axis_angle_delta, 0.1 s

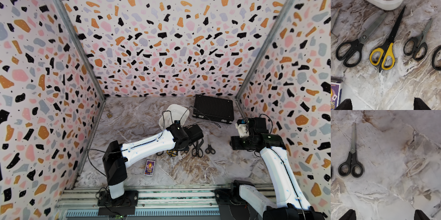R 217 -326 186, 42 -1 -91, -1 -100 0, 60. L 217 3 182, 41 2 -91, 0 -100 -3, 59. Camera -134 66 880, 65 -1 -76, -1 -100 0

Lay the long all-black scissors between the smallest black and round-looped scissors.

right position: 0.0 0.0 0.0; gripper: 6.0
left position: 0.1 0.0 0.5; rotation: -0.69 -0.72 0.01 1.2; gripper: 6.0
